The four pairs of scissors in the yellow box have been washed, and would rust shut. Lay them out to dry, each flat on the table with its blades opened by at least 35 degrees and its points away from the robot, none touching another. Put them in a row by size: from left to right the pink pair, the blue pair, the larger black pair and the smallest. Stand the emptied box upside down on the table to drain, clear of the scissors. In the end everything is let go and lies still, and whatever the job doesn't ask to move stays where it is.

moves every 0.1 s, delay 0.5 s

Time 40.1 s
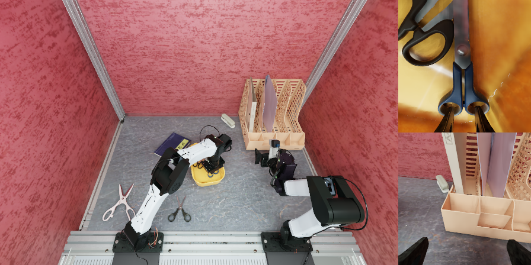C551 R584694382490526596599495511092 L517721362506600502583494555027

hold
L501498501
L501498500
L501498501
hold
L501500501
L501502501499500500500
L500504500
L501505500
L501506501499500501500
L501508501
L501509501
L501511501
L501511501
L501511501
L501511501
L501511501
L501509501
L502505502
L502500502
L502500502
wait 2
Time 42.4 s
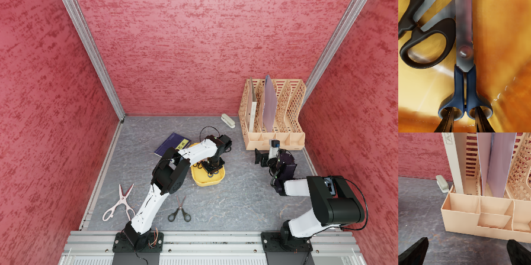C551 R584694382490526596599495511092 L516723362504600501583496555027

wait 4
L500500500499499500472
L500500500499499500472
L499502499499500501479
L498501498499500501479
L498501498499500501480
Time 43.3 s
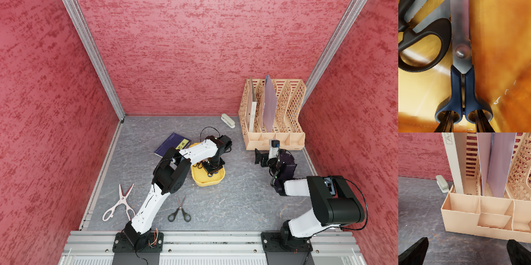C551 R584694382490526596599495511092 L517724362505600501583495555027

L498501498
L498501498
L498501498
L498501498
L498501498
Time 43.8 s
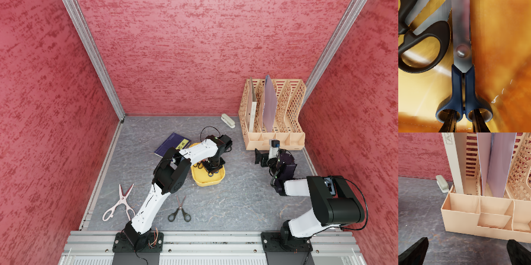C551 R584694382490526596599495511092 L517723363505600501584495555020

L498501498
L498501498
L498501498
L498501498
L498501498
L498501498
L498501498
L499501498
L499501498
L499501499
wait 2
L499497499
L499493499
L500479500
L502466501
L504447503
L506433505503499497490
L495431497503501498490
L483435487502504499490
L461456470501508500490
L448465462503512498490
